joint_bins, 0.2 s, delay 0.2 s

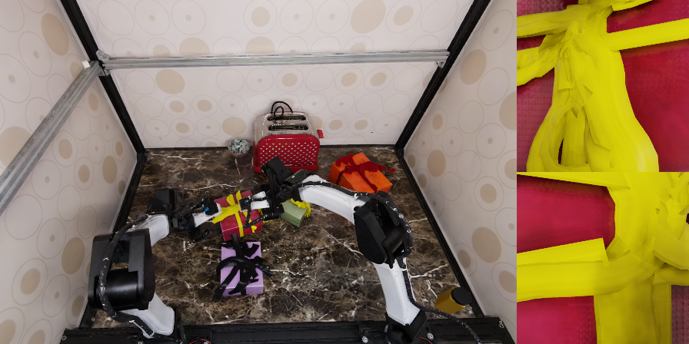R joints 39 125 100 -37 -16 -68, 385 64 79, 17 50 -85, 90 27 34, 71. L joints 6 94 45 -15 51 74, 339 209 84, 38 -74 -55, -93 -28 -25, 71. Camera -121 77 877, 64 -2 -77, -3 -100 0

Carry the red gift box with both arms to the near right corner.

120 99 106 123 129 132 186 107 123 143 119 127 116 183
